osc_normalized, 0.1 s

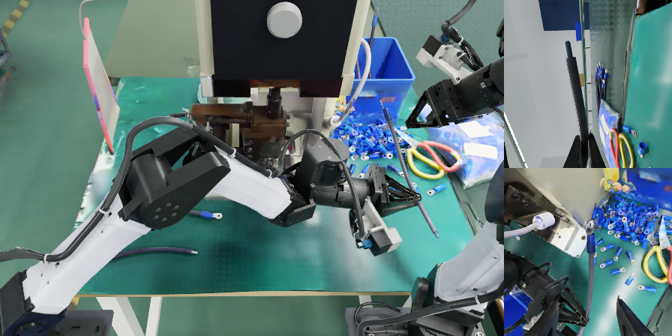R 291 -325 228, 34 43 -83, 47 -85 -25, 54. L 210 -320 112, -8 -99 -8, 4 8 -100, 6. Camera -252 -15 708, 67 -2 -74, -2 -100 2

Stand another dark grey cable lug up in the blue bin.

[0.000, 0.000, 0.000, 0.000, 0.000, 0.000, -0.17, 0.000, 0.000, 0.000, 0.000, 0.000, 0.000, 1.00]
